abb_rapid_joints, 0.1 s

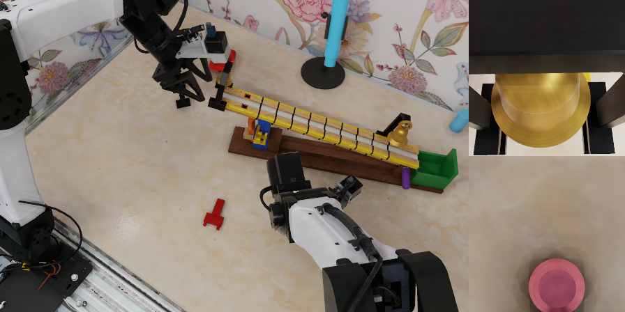R joints 42 107 62 -29 26 60, 328 -113 16, 46 -18 -87, -37 -93 0, 6. L joints -1 108 95 -63 33 66, 403 204 163, 20 -55 -81, -95 -32 -1, 53. Camera -7 -140 714, 46 30 -83, 54 -84 -1
T_ROB_R: MoveAbsJ [42.1,107.4,61.9,-29.5,26.1,59.6], vmax, fine, tool0;
T_ROB_R: g_MoveTo 5.7;
T_ROB_L: MoveAbsJ [-1.1,107.7,95.2,-63.2,33.4,65.8], vmax, fine, tool0;
T_ROB_L: g_MoveTo 52.9;

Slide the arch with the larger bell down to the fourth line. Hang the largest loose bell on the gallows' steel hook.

T_ROB_R: MoveAbsJ [42.2,106.5,63.7,-33.7,26.6,60.6], vmax, fine, tool0;
T_ROB_R: g_MoveTo 0.0;
T_ROB_L: MoveAbsJ [-1.7,107.8,95.1,-62.6,33.3,65.1], vmax, fine, tool0;
T_ROB_L: g_MoveTo 52.7;
